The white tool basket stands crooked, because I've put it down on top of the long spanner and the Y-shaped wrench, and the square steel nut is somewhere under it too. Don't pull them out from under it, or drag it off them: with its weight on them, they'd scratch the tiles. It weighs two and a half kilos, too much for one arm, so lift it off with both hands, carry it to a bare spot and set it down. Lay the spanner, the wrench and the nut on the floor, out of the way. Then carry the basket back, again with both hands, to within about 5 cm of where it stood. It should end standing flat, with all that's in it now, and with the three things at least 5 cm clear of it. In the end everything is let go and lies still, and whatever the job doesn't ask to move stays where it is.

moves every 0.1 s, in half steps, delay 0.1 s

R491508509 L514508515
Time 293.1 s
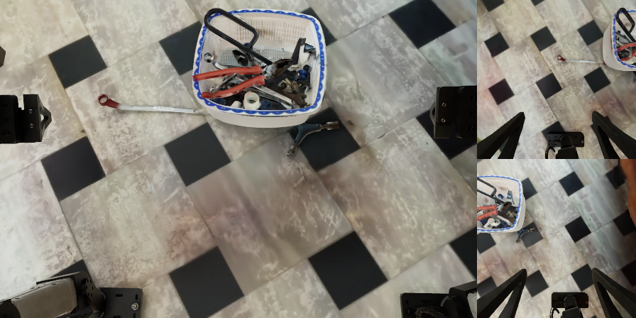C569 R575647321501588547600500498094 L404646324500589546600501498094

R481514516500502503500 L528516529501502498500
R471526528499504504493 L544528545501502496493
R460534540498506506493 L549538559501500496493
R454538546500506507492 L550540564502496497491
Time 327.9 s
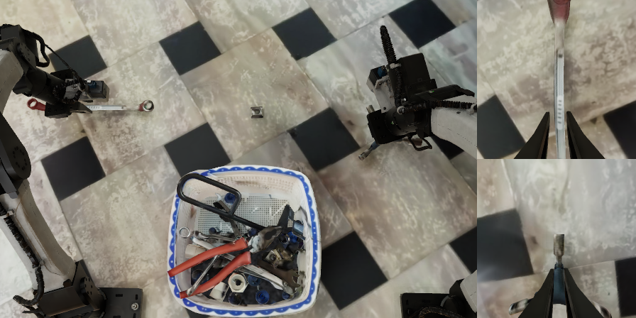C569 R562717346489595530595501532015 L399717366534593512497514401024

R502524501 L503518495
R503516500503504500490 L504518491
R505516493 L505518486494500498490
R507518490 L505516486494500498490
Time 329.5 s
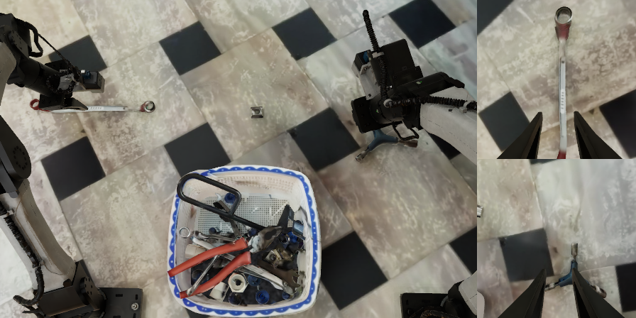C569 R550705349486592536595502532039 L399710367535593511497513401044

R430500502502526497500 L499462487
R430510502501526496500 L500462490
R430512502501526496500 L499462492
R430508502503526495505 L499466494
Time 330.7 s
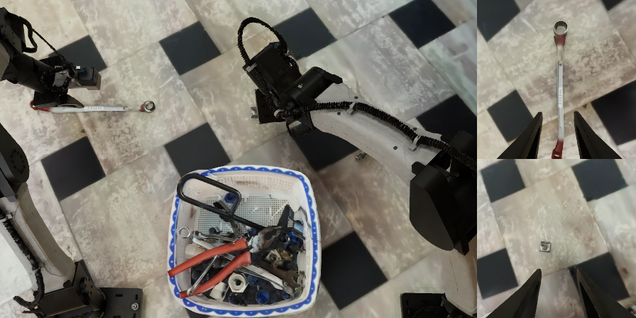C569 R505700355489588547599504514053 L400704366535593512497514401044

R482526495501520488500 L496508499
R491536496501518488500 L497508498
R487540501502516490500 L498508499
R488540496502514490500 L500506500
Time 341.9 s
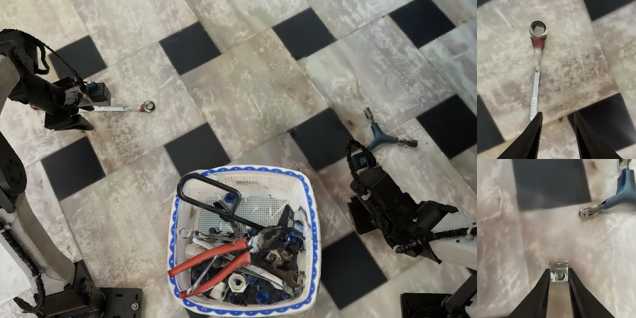C569 R549721307486587546594496534028 L405709353536593505511501401044

R481470499501494508519 L556438461511450491500
R483448500500494507500 L557448460508448489500
R480420493500496507500 L557450457509448487500
R477398491500498507500 L560448459509448487500
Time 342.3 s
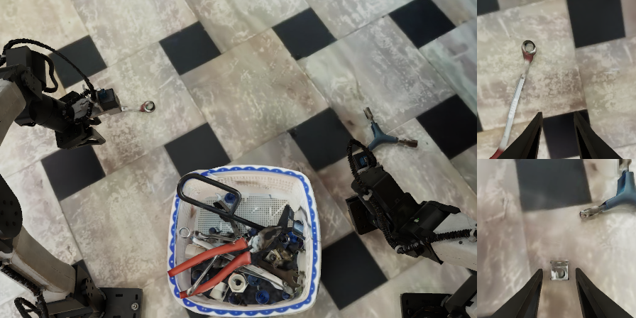C569 R549719307485587547594497535048 L414704342536593511533499405044

R469398471499506509500 L560446459510448485500
R473412452494514508500 L559448461511446484500
R473432435491522506500 L559450458511446484500
R476440432493532507500 L559452458511446484500
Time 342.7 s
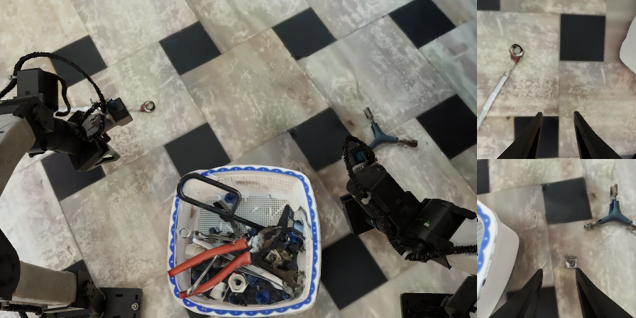C569 R542705304480586548593502536048 L423700331536592518553496415044

R476442432494536508500 L559452458514448483500
R478440434498542510500 L555454460513446485500
R479436439499544512500 L550456459513444485500
R479438439500546510500 L546458462514442488500
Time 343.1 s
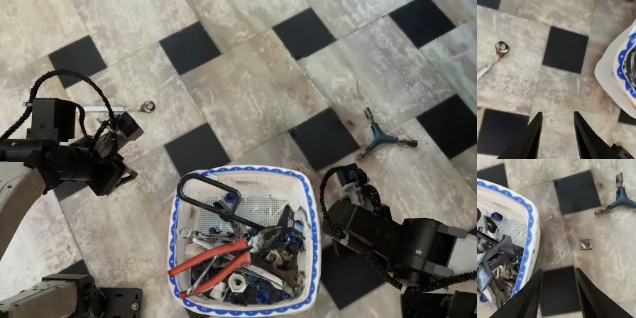C569 R534698292480586547596507528048 L433696319538589525569491428044

R482442441501546508495 L543460459514442488500
R484446443501546506495 L542460461516440487500
R487444445503546507500 L538460463516438487500
R487442445504546508500 L537460465518434485500
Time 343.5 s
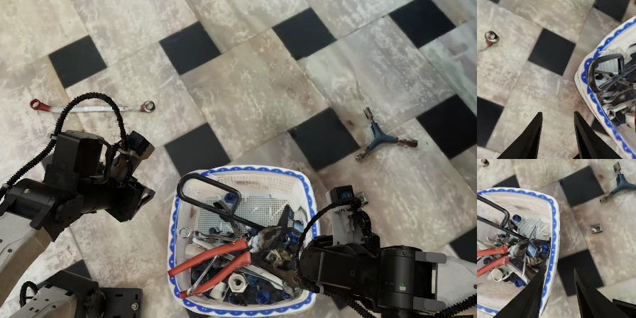C569 R526690281482585549598513514043 L443693307536587533581489442044

R488454443504544508500 L536460466518432485500
R490466444505544506500 L530462467518430485500
R506478467506536502500 L508470489515438489500
R515504486506528499500 L500474497518438488496
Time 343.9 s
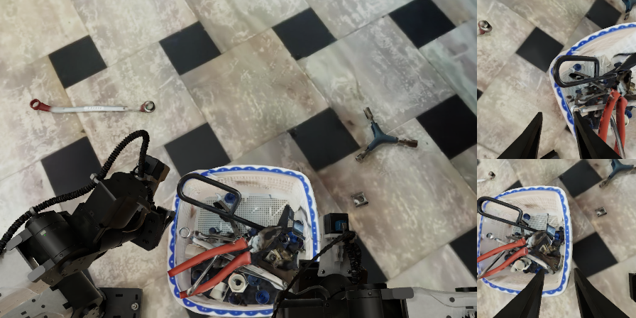C569 R519686270485585551598518499043 L453691295532586541589488456044

R522520500506520499500 L499476502519440487500
R520530502507514497500 L513476492521450488500
R517530500506510495500 L508476503519458487500
R509522501507506497500 L499484516518462488500
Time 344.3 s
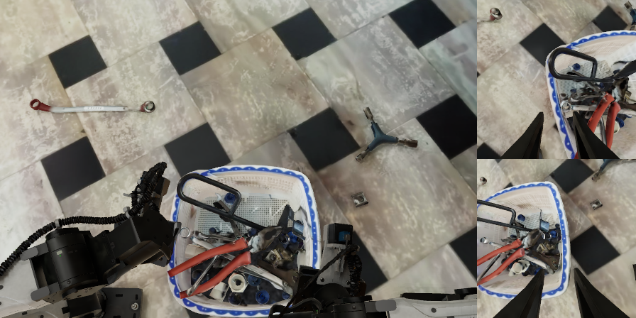C569 R520689268490585552598518490043 L456691290525584548595488472041

R505512503504504501500 L497486525518470485500
R508510503506504499500 L498490523516478487500
R509508504 L499496519515484489500
R509508504 L506494519515488489500
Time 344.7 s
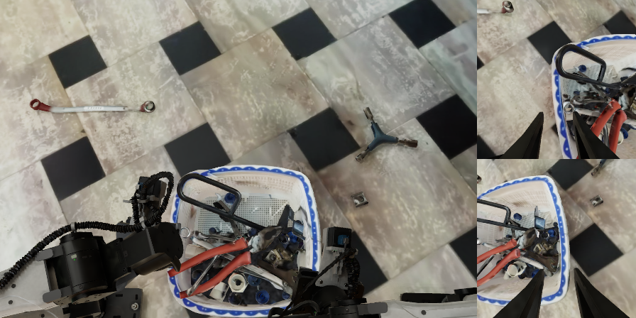C569 R520692268490584553598518489043 L454694290519584551598489482041

R509510504 L512492518516490487500
R509510504 L513492519516490487500
R509506504 L513490519516492487500
R509502504 L512484521516492487500
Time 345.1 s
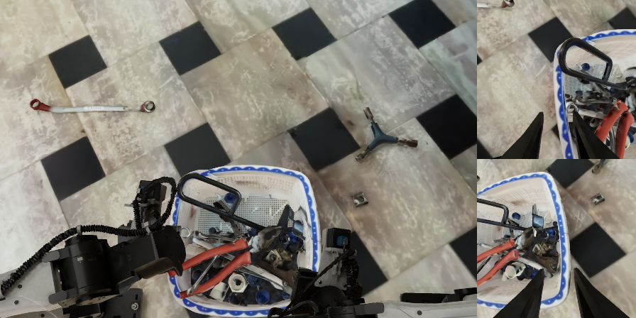C569 R520694268491584553598518488043 L454697289518584551598489484041

R509498504 L512478521516492487500
R511498505 L512476521516492487500
R512498504505502496500 L510478521515492489500
R512498504505502496500 L510478521515494489500
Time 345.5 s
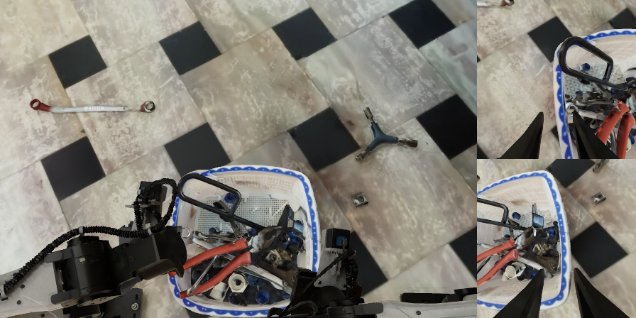C569 R519695268490584553597519488043 L455697289518583552598488485041

R512498504 L507480517514494490500
R512498504 L505484513510496492500
R512500504 L503488507506498495500
R510500502 L500492503
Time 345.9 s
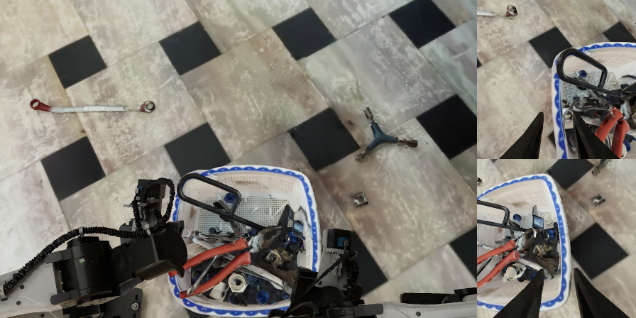C569 R519694268490583554597520488043 L456695291520580557598486486041

R510500500
R507500500
R504500501
R503498500
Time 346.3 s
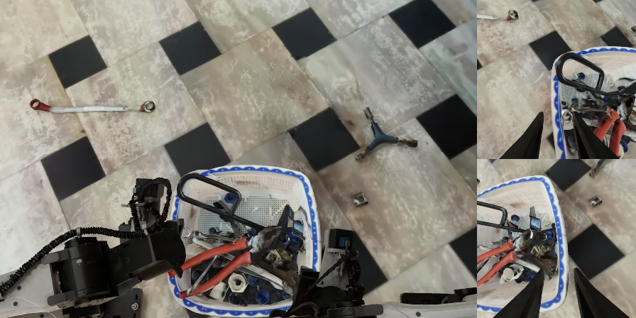C569 R521694269492583555598518488043 L456694292521579558598485486041

R500498500
hold
hold
hold
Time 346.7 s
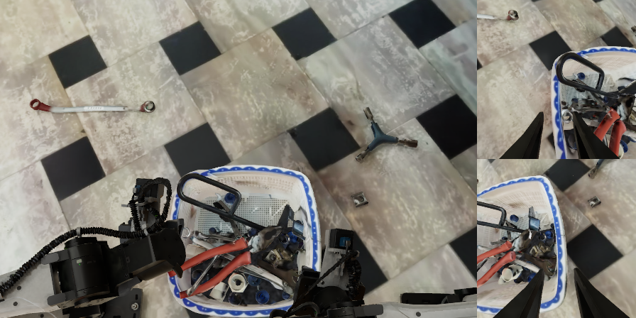C569 R521694269492583555598517488043 L456694292521579558598485486041

R497516508 L504516508
R496532517500498500500 L507532517500500500500
R493548527503498500500 L515548527501500498500
R483556532 L522554535
R475546529503498507500 L527544531502504497500
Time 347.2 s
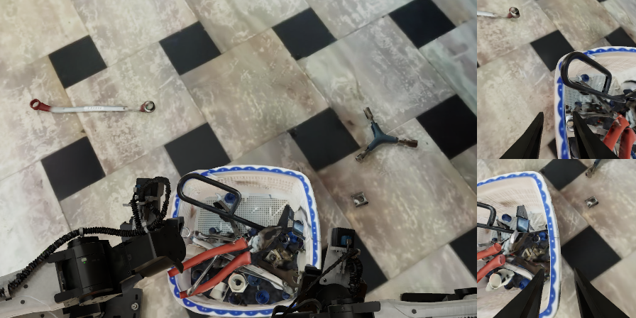C569 R523699270495583555598514488043 L455699294519578559598485489041

R472534522501496508500 L532532525502506494500
R469516513502496511491 L529514515501508491493
R474506509501496508491 L525504510500506493493
R478504507503498507495 L518502505499506494500
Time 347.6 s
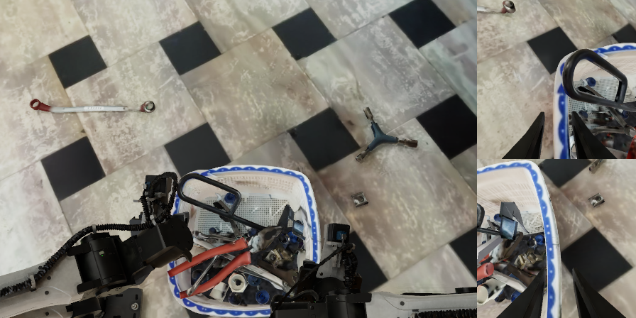C569 R523704273495583556598514488037 L457704297519577560598485488036

R483504507 L513504502498506499500
R483504507 L509506501
R484502506501498506500 L507508500
R487502505499498504493 L506508499497504500493
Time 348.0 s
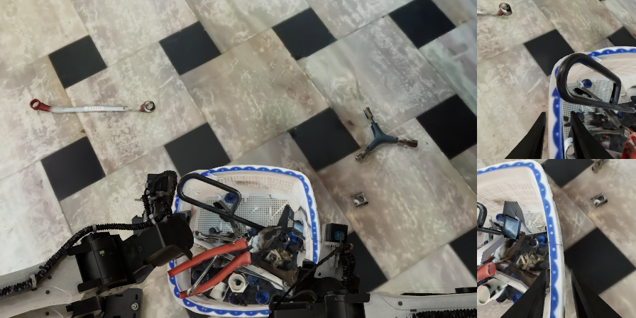C569 R522705273494583556598515489035 L458704298521577561598484487034

R491502503500500503493 L504506498497502500492
R494502501500500503489 L501504498498502499489
R497500500500500500492 L500500500498500499492
R500498500500500500476 L500500500500500500476
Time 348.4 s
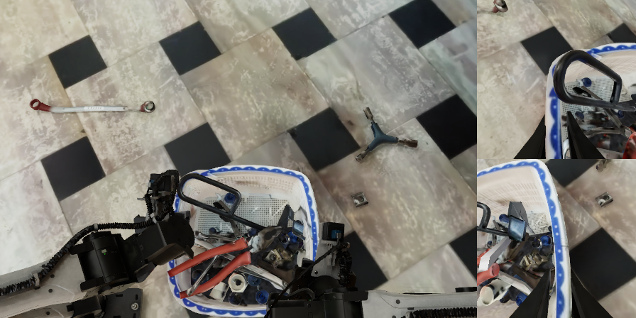C569 R520705274492582556598517489023 L459705298522578559598484486022

R503498500500500500479 L500498500500500500479
R502500501500500500494 L497498500500500503493
R504500498 L496498499502502504494
R503498500 L496498499502502504494
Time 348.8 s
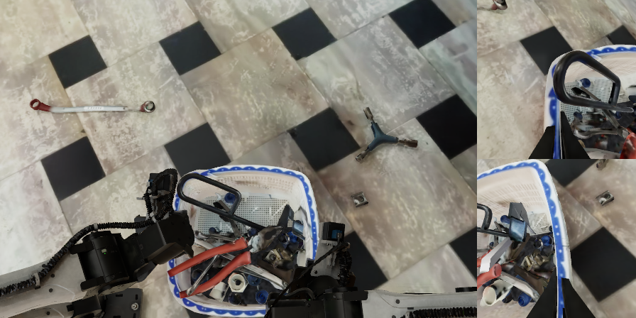C569 R520705274492582556598518488005 L459705298522577559597481487007

R504500501
R499490504504498501496 L506484509507502497494
R493480510508498503496 L515468518513500492494
R487470515513498506496 L524452524519498487494
R483460520515498510496 L533436533524496480494
R478450524520500514496 L539418542528494473494
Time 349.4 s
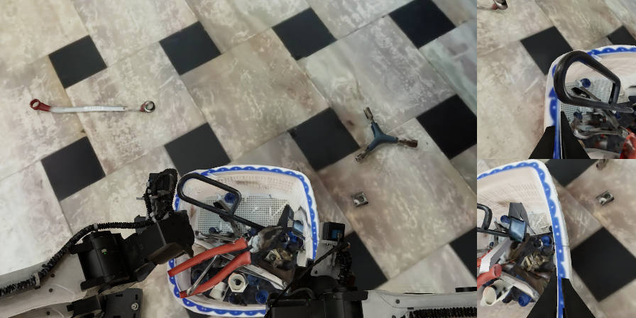C569 R520705274492582556598518488005 L459705298522577559597481488006

R473440528525500517496 L547402548533494470494
R470428533527500521496 L553384554538492463494
R466418538532502525496 L560368561544490458494
R468420536530502523496 L559370558543490456494
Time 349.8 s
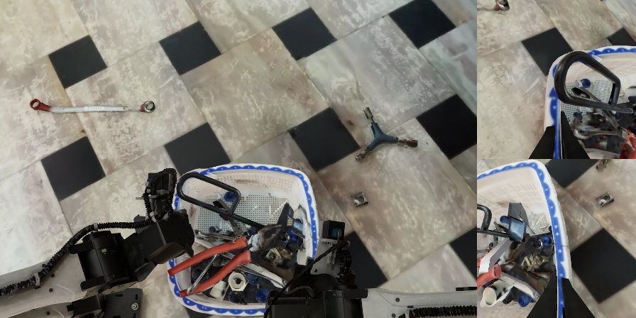C569 R520705275492582557598518488005 L459704298522577560598481489006

R467422533529502525496 L559372556541492458494
R466424528526502526496 L559376551539494459495
R466426525524502524496 L558378550537494457495
R473418518515502520496 L547382538527498468495
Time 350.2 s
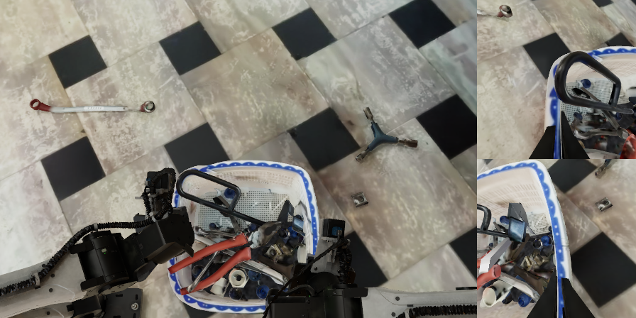C569 R520704276492580559598518488005 L459704300522575562598481489006

R482410509509500516496 L534386524518500478495
R488406499500500510496 L522392510506504487495
R496408492495498507497 L511406498499506494495
R501420488493498503497 L507424493495506497495
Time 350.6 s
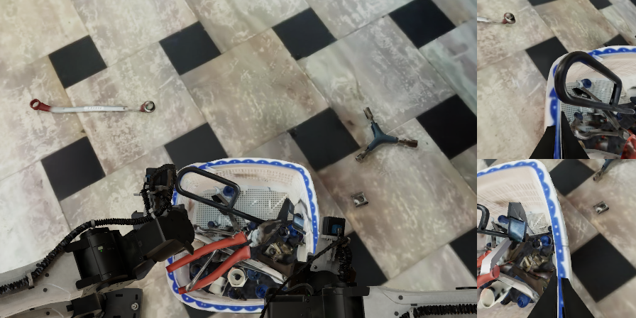C569 R520700276493581558598517488004 L459699300520576562598484489006

R508432489493498500497 L504440488494508498495
R510436492 L506442492498508496495
R514436498 L509440497499508494496
R516424501 L512424501505506493496
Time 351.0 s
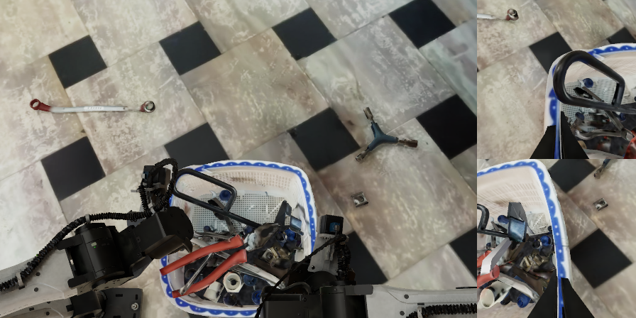C569 R518696274493585553598516487004 L457696297517581557599487490005

R517412504 L514412505506506492496
R520418507507498500497 L515418506507506490496
R520430507507498500497 L515432506508506489496
R519442508509498501497 L515444506508506489496
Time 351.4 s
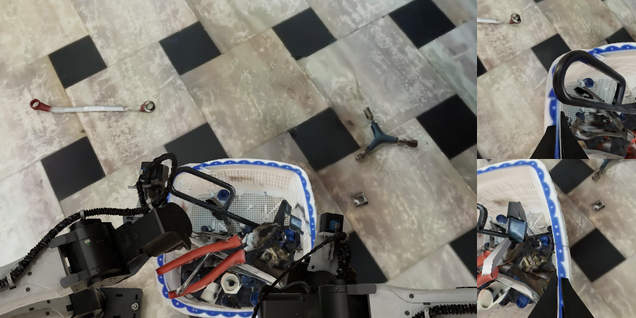C569 R518692273494585552598515486004 L457692297516582555599488490005

R519446508509498501497 L515448506508506489496
R519446508509498501497 L515448506508506489496
R519446508509498501497 L515448506508506489496
R519446508509498501497 L515448506508506489496
R519446508509498501497 L515448506508506489496
R519446508509498501497 L515448506508506489496
R519446508509498501497 L515448506508506489496
R519446508509498501497 L515448506508506489496
R519446508509498501497 L515448506508506489496
R519446508509498501497 L515448506508506489496
R500500500500500500497 L500500500500500500496
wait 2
R502492501 L503492502
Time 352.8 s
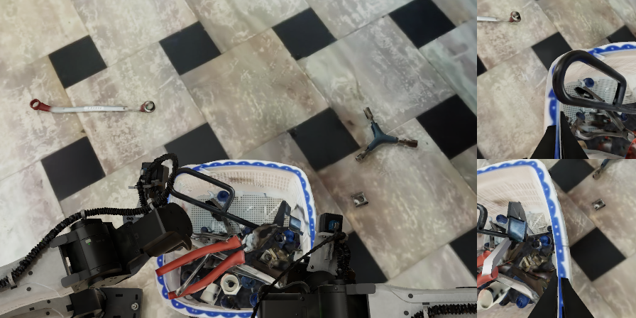C569 R518693273494586550598515486004 L456693296515583554599489490005

R504486505 L505484506
R505486506 L505482506505500496496
R504486505 L505482506505500496496
R504476532507500500497 L513472534509500491496
R506468558512500501497 L521460561511500488496
R506462572513498499497 L527454577515502486496
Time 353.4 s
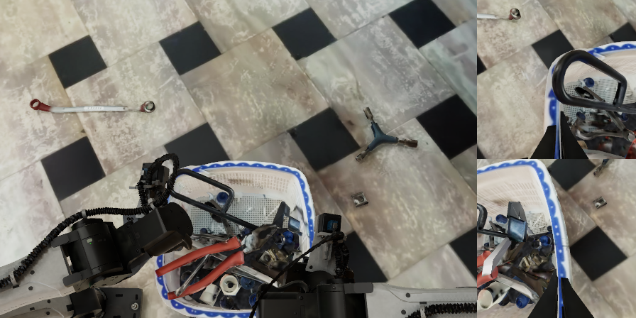C569 R517693274494586550598515486004 L456694297514583554599489490005

R507456581514500500497 L538446590517504483496
R509452585515500503497 L544444594518504478496
R505450587514500505498 L550440600517506475496
R504452593514500508498 L552440604517506475496
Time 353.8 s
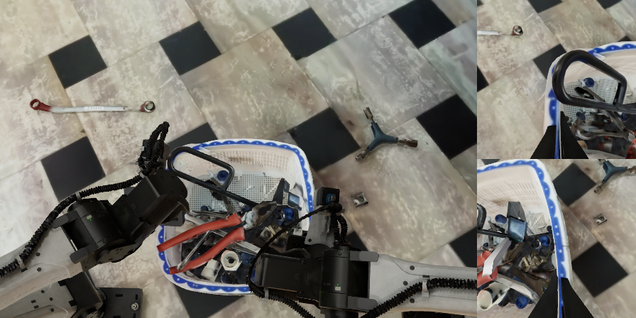C569 R518692285495585552598514487004 L457692308515582556599489490005

R499452597513500509498 L554440608517508475496
R495454594514500512498 L555440609517510475496
R490454598512500514498 L555442609516510474496
R485454599513500516498 L554440611517510473496
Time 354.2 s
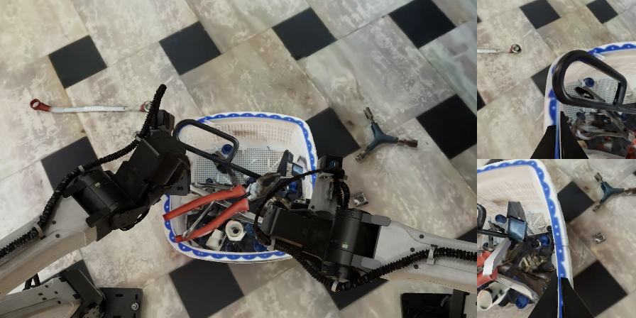C569 R520690298496584554598513486004 L459690322516580558599488489005

R480454598513500519498 L553440610517512473496
R474454604512500521498 L549440612518512474496
R469456608514498522498 L545442617517512475496
R464456607513498524498 L543440613517512475496
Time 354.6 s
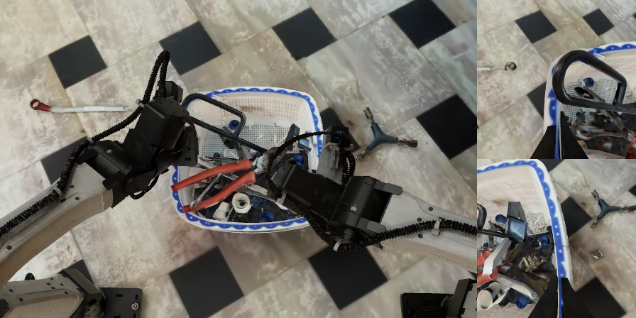C569 R523689310498583555598513485004 L462689335518580558598487488005

R464452611514498525498 L544436619520512475496
R460448616517498524498 L543432620520512475496
R459446618519496525498 L544430619521512473496
R459444622521496527498 L545426621523512474496
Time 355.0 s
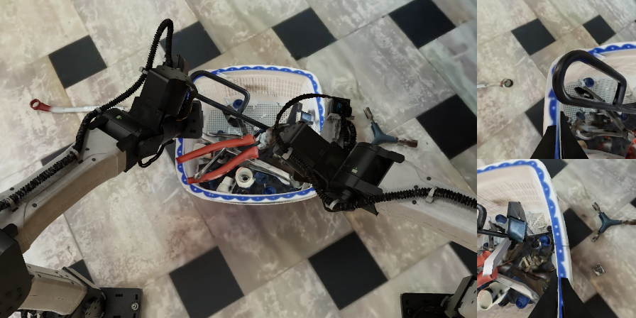C569 R525689322499584554598512483004 L465689348519580557598487486005

R456442626522496528498 L543424623523512474496
R456440623524496529498 L543422620523512474496
R454438626524494529498 L541420619523512474496
R451436629524492532498 L539418620523512474496
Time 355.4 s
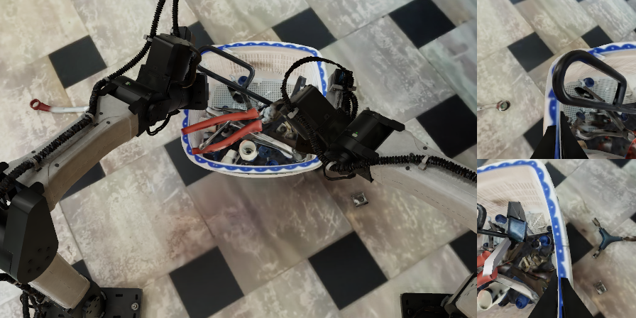C569 R527688335500584555598512482004 L467689362520580557598487484005

R450436628524492532498 L539418615524512473496
R452434632527492531498 L540416618524512473496
R451432634527492531498 L540412618524512473496
R450428631529490532498 L539410615524512473496
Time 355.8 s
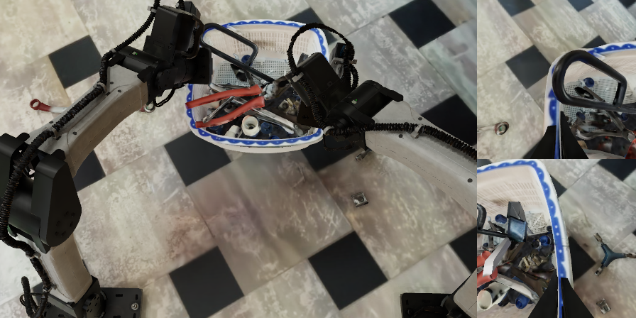C569 R528688348501584555597512480004 L469689376521580557598487483005

R449436625529490532498 L539418605525512471496
R449444615529490532498 L539426595525512471496
R445474600527488531498 L537458580522510472496
R442500591528488534498 L536482571524510473496
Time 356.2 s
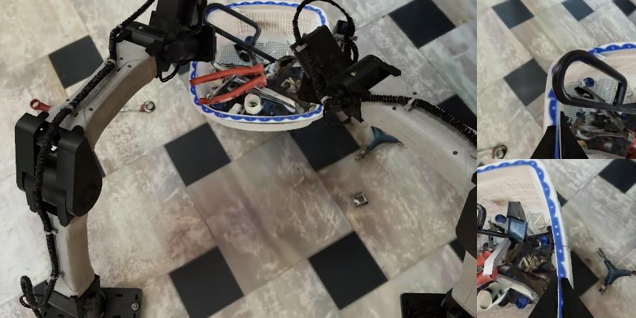C569 R530689359502583556597511479004 L471690387522579557597487482005

R441492578529488532498 L533472557524510473496
R441490571530490533498 L534468553527510472496
R441488566530490533498 L535466548528510471496
R442490559529490532498 L533470540525510471496
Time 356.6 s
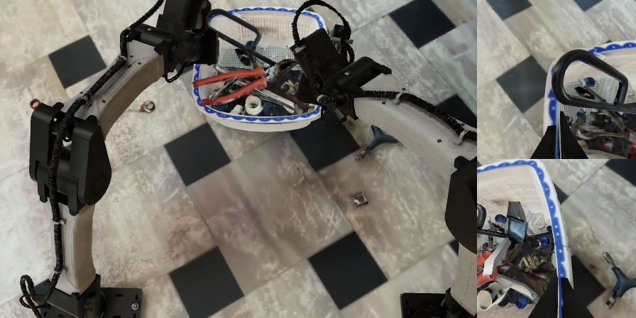C569 R530697362502584554597511479004 L471698390520581555598488482004

R445496554525490530498 L531478536519510472496
R448496547519488528498 L529482528516510474496
R450498541514488525498 L526484523510510475496
R454500534511488522498 L525488517507510476496
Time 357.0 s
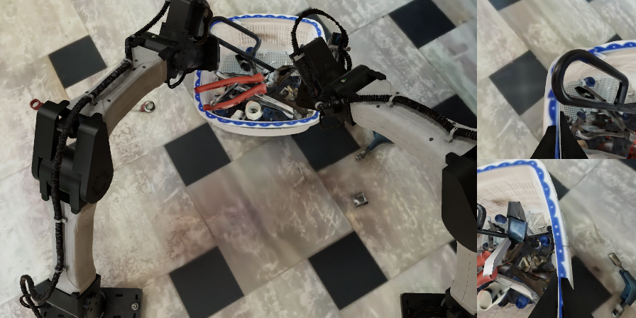C569 R530702362501585553597511480004 L470704389520582554598488482004

R458506529510488521498 L522494513503510478496
R462514523505488521498 L521504505499510480496
R465526515500488517498 L517518497494510481496
R465528512499488516498 L516522494493508483496
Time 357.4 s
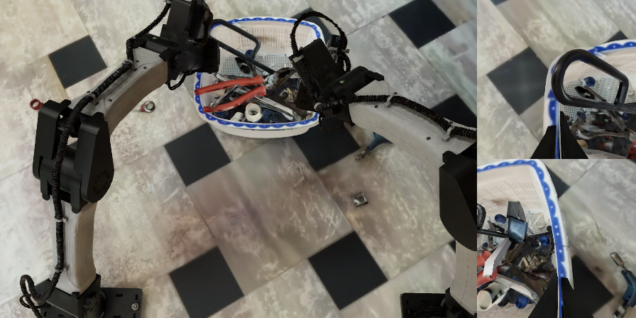C569 R529704361501585553597511480003 L470705389520582554598488482004

R466532510497488518498 L516528491491508482496
R471546499492488514514 L511542484486508485508
R475560490486488512500 L508556474480508486500
R479566485483488510500 L506564470478506487509
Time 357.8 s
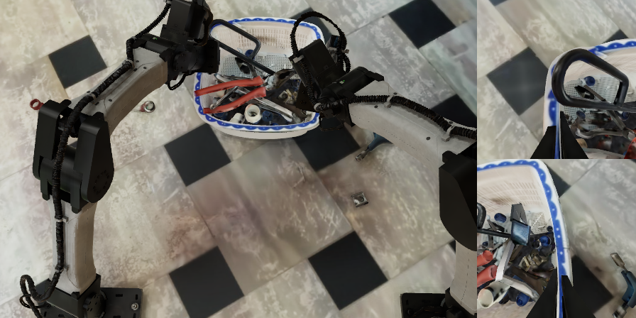C569 R529704361501585552598510481011 L470705389520582553598489481004

R479574481479492512491 L504568466476504488500
R473550496489496516491 L511544481484504484514
R468528512497496522500 L515520496493504483500
R461498529509498526505 L522490510504504481500
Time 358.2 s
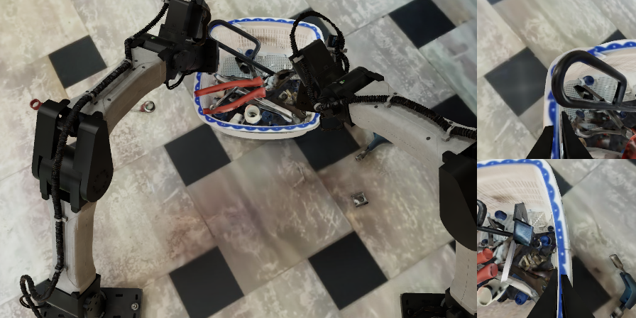C569 R529704361501585552598509484005 L470705390522582553597487480014

R452468547520498531505 L528464519512504479492
R468436524516502523522 L508436499508500486513
R484406499511504515520 L485412473502496494516
R506384470505504511526 L459392447498496499526
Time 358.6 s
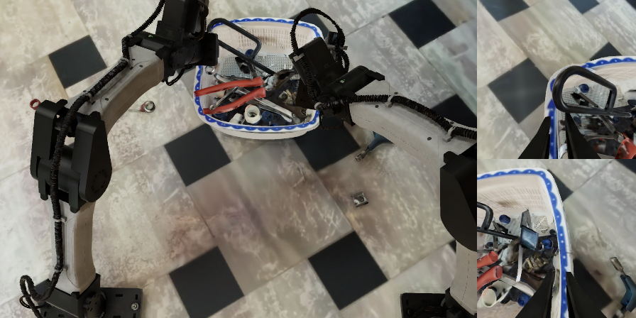C569 R529700363501583556598510483023 L471699392525577558597485479024

R525386447497504508516 L442390430494494501515
R521432446491502506515 L443440436488496504513
R509478460487500508507 L455506442478496504505
R496512475486500510500 L472564449469500505500
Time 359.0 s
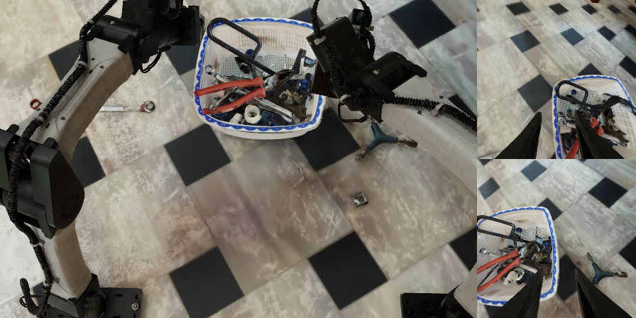C569 R536678358504579561598510481048 L465672389525569568597485480048

R487524484486498512500 L483586454467500506500
R485518487490498515500 L485576455471500504500
R485512490493498517500 L486564461474500502500
R485508490493498517500 L486558461477500501500
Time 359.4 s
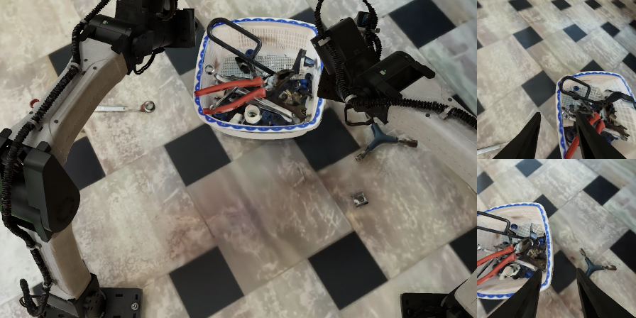C569 R538677355506581558598507481050 L462673387523572565597486481049

R487512491493498517500 L485548463478500500500
R483524493491498516500 L489546463478500500500
R479530495491498516500 L492544465480500498500
R476534496490498515500 L494548467480502498500
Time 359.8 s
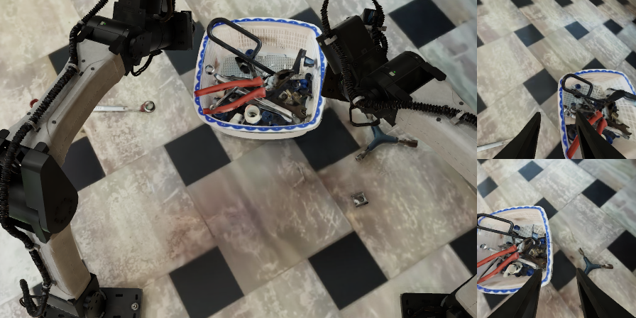C569 R539674353505580560598508481050 L461674386523573565597487481049

R478536497490498515500 L496548468481502499500
R477536498490498515500 L496548468481502499500
R477534498491498516500 L496548468480500498500
R476532500491496516500 L499542473482500497500
